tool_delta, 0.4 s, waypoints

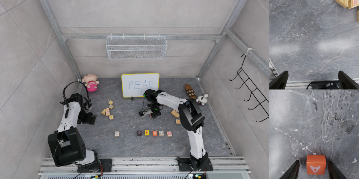R 146 869 457, 1 100 -2, -34 2 94, 51. L -306 778 348, 0 100 -1, 100 0 -8, 93. Camera 884, 1 77 63, 100 -1 0

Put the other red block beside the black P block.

R498503517499499501461 L500500500500500499501
